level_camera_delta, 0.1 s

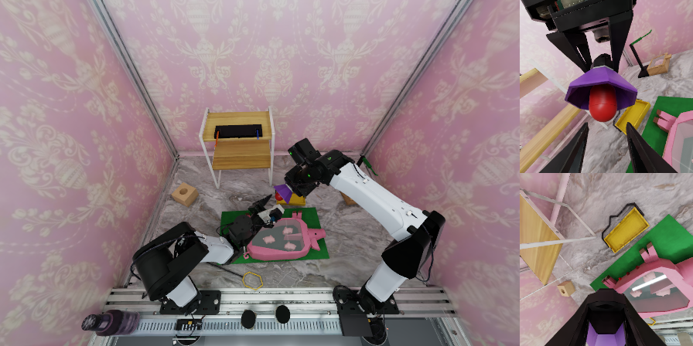R 122 565 400, -23 90 36, 63 42 -65, 40. L 53 615 358, 62 0 78, 63 59 -50, 51. Camera 797, 0 77 63, 100 0 0

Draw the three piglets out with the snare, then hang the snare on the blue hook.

R503495505503502500489 L475507489498501503501
